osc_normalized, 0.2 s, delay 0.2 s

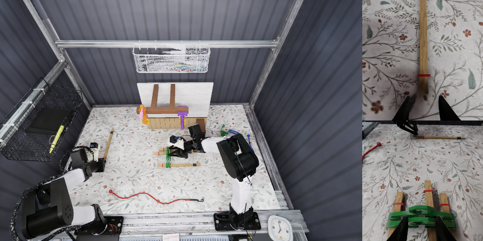R 331 -7 70, 1 88 -47, 100 -1 1, 34. L 298 376 34, 64 0 -77, 0 -100 -1, 34. Camera -131 -53 891, 64 -2 -77, -2 -100 0

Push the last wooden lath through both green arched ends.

[0.000, 0.004, 0.000, 0.000, 0.000, 0.000, 1.00, 0.028, 0.000, -0.029, -0.002, -0.004, 0.003, 0.25]
